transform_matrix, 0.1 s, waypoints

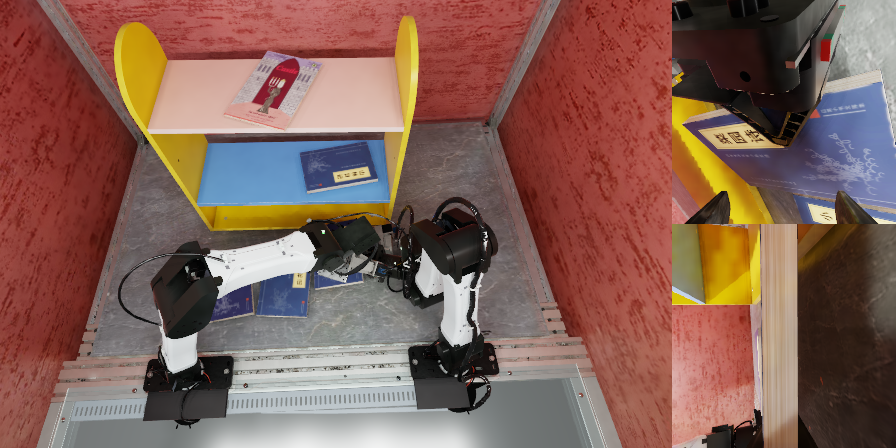R 262 -85 36, 37 89 -27, -5 -27 -96, 11. L 246 -61 89, 40 -12 -91, -84 34 -42, 63. Camera -125 -50 919, 49 0 -87, -4 -100 -2
right matrix: 0.930 -0.046 0.365 0.262 -0.363 -0.273 0.891 -0.085 0.058 -0.961 -0.271 0.036; gripper: 0.011
left matrix: -0.358 -0.843 0.401 0.246 -0.933 0.341 -0.115 -0.061 -0.040 -0.415 -0.909 0.089; gripper: 0.063

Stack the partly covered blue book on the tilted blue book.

right matrix: 0.927 -0.027 0.373 0.255 -0.366 -0.261 0.893 -0.087 0.074 -0.965 -0.252 0.042; gripper: 0.000
left matrix: -0.392 -0.845 0.364 0.198 -0.920 0.369 -0.133 -0.053 -0.022 -0.387 -0.922 0.086; gripper: 0.062
